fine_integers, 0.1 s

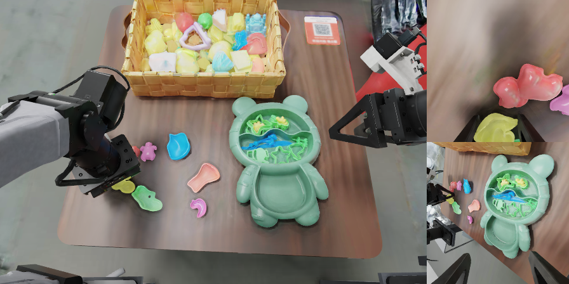R 235 -126 169, 16 59 -79, 25 -80 -54, 69. L 215 262 15, 1 0 -100, 51 -86 1, 44. Camera 39 81 573, 41 0 -91, -1 -100 0
23451,-12622,16948,-24984,-2559,-3047,6912,21549,26224,1472,30251,8345,213,4393

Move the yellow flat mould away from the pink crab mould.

23462,-12623,16959,-24985,-2564,-3056,6994,21337,26143,1388,30314,8251,9,4046
